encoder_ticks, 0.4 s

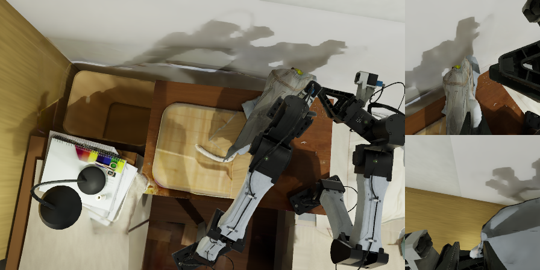R joints -34 51 55 -5 -59 78, 290 -252 410, 91 42 0, 8 -18 -98, 29. L joints -52 117 145 -67 11 5, 294 -196 381, 33 -72 -61, -90 -44 4, 9. Camera 208 132 1248, 14 -7 -99, -43 -90 0
1657,2624,2675,1995,1375,2940,29,1454,3385,3699,1291,2169,2108,9

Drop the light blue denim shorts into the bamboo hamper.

1657,2628,2680,1998,1383,2939,30,1443,3390,3712,1292,2166,2131,0
